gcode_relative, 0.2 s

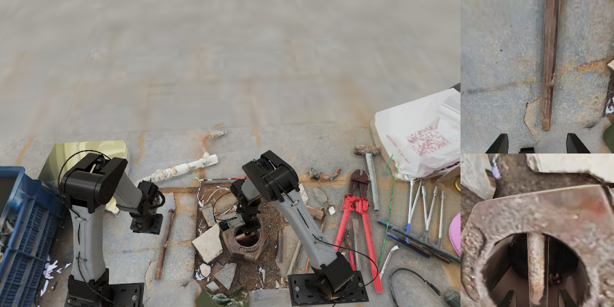R 259 -110 79, -23 11 -97, 93 30 -19, 36. L 252 245 158, -1 0 -100, -14 -99 0, 49. Camera -112 -46 1201, 55 -2 -83, -5 -100 -1

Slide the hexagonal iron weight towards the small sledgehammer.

T1 G91 G1 X-5.6 Y1.1 Z-15.5 A-0.3 B0.3 C-0.1 S34.4
T2 G91 G1 X0.0 Y0.0 Z0.0 A0.0 B0.0 C0.0 S50.4
